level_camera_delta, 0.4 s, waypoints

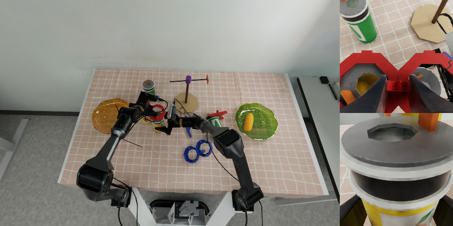R -77 963 474, -93 34 15, 16 0 99, 67. L -117 814 487, 24 78 59, 92 1 -38, 22. Camera 1034, -1 87 49, 100 1 0

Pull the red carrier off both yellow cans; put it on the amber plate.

R511496498501500499525 L494509456495520505478
